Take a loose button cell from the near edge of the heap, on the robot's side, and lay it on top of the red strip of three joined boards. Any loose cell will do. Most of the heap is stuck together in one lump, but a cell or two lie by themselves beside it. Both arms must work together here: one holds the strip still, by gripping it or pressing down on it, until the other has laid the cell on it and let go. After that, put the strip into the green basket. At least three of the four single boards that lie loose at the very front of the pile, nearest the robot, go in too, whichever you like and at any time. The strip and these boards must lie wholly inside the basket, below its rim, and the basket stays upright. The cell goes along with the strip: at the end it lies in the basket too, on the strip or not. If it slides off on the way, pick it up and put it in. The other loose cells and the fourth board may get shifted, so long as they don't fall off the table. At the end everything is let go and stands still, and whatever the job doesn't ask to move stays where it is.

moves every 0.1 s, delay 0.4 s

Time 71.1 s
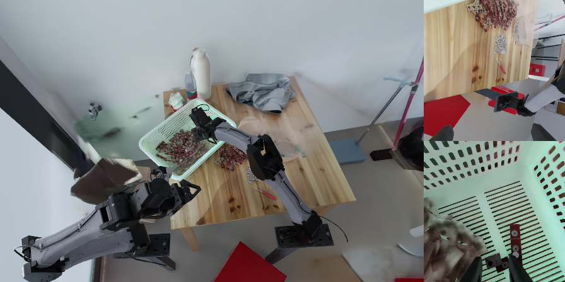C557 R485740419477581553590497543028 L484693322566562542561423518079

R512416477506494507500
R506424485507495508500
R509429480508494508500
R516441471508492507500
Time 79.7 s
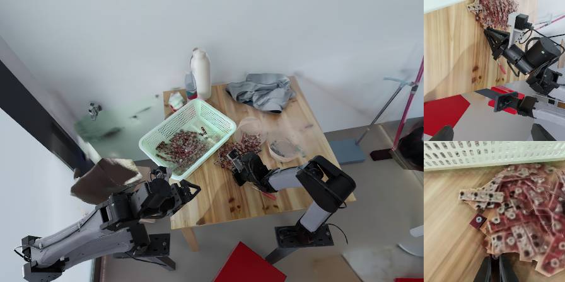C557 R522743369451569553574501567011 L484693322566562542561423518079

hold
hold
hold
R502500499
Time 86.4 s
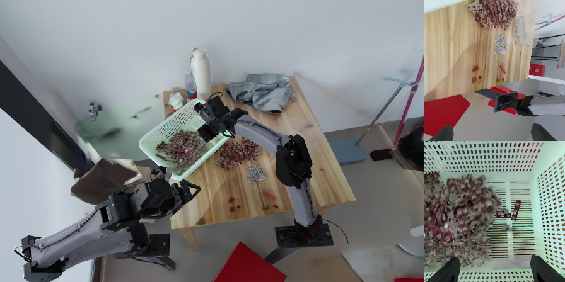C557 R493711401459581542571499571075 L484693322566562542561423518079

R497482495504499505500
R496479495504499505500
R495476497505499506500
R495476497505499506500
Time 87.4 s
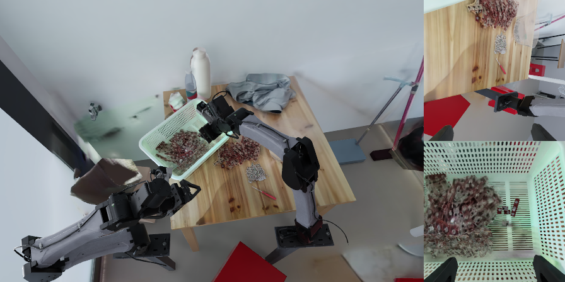C557 R495707399458580543570499571079 L484693322566562542561423518079

R496495497
R496495497
R496495497
R496495497
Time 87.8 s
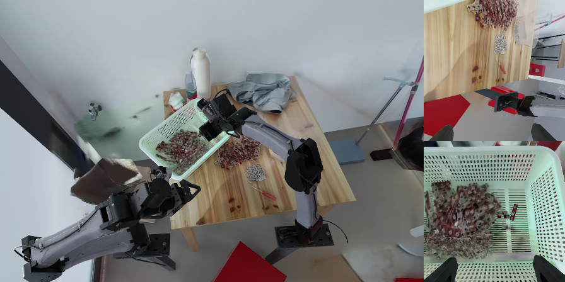C557 R495702399455577545570499571079 L484693322566562542561423518079

R496495497
R496495497
R496495497
R496495497
R497495497
R498496498
R500497499
R500497499
R500498499
R500498499
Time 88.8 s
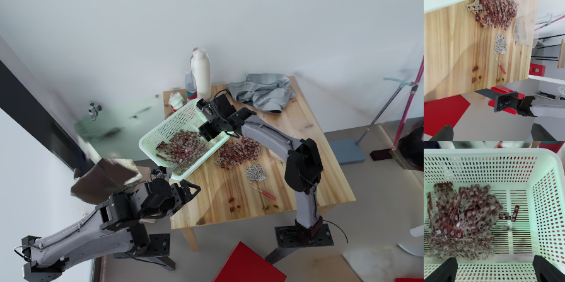C557 R494702398454576545570499572079 L484693322566562542561423518079

R500498499
R500498499
R501498499
hold
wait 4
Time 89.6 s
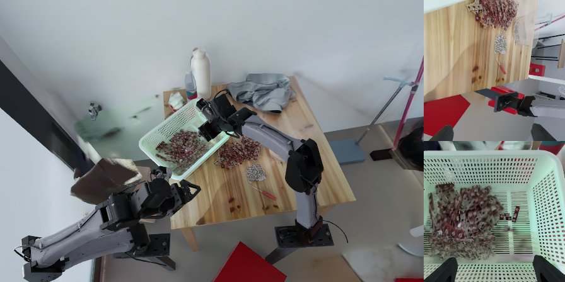C557 R494701398453576545569499572079 L484693322566562542561423518079

hold
hold
hold
hold
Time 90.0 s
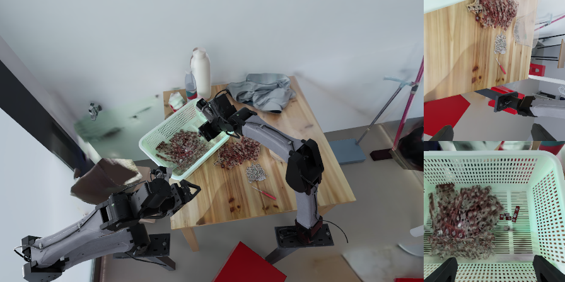C557 R494701398453576545569499572079 L484693322566562542561423518079

done
